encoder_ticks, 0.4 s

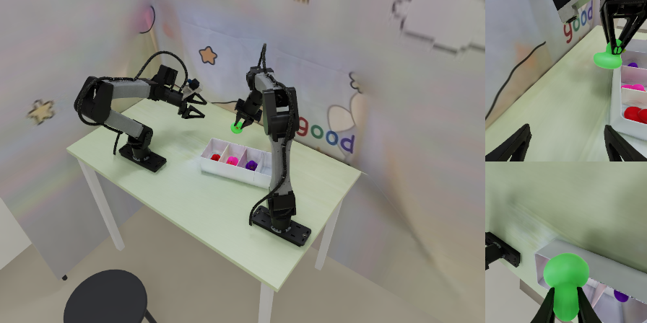R joints 43 107 91 -65 -25 24, 236 6 148, -18 41 -89, 32 -84 -45, 23. L joints -1 53 25 -15 49 39, 239 178 151, 47 -76 -45, -87 -50 -6, 76. Camera -690 -594 1057, 60 38 -71, 53 -85 0
2532,3266,3088,1311,1763,2316,23,2033,2650,2333,1880,2601,2487,76

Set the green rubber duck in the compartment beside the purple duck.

2523,3163,2984,1273,1863,2332,19,1967,2623,2375,1796,2453,2360,76
